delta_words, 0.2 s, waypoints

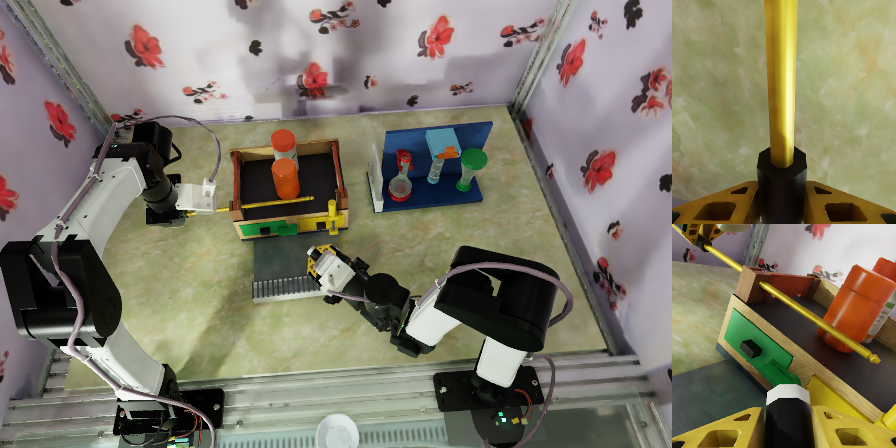R -49 718 364, -70 6 71, 64 -40 66, 19. L -356 718 468, -11 97 22, 14 23 -96, 18. Camera 841, -2 85 52, 100 2 0

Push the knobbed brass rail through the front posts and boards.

R right 0 tipaway 0 close 12 L right 8 up 1 away 3 tipaway 0 close 18
